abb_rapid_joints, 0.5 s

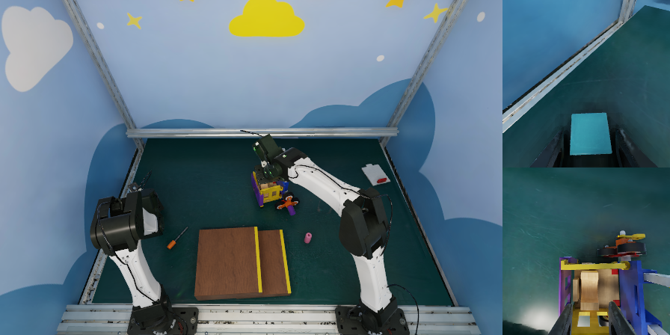R joints 39 121 109 -48 10 19, 439 -7 149, 50 15 -85, 27 -96 -1, 36. L joints 14 114 38 44 -21 -13, 409 474 14, 67 55 -50, 63 -77 0, 48. Camera -126 36 892, 63 1 -78, 0 -100 -1
T_ROB_R: MoveAbsJ [38.5,121.1,108.8,-47.5,10.3,18.9], vmax, fine, tool0;
T_ROB_R: g_MoveTo 36.2;
T_ROB_L: MoveAbsJ [14.2,114.2,37.5,44.4,-20.8,-13.2], vmax, fine, tool0;
T_ROB_L: g_MoveTo 47.6;

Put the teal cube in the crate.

T_ROB_R: g_MoveTo 35.8;
T_ROB_L: MoveAbsJ [14.0,114.2,37.7,44.1,-21.4,-13.6], vmax, fine, tool0;
T_ROB_L: g_MoveTo 28.5;
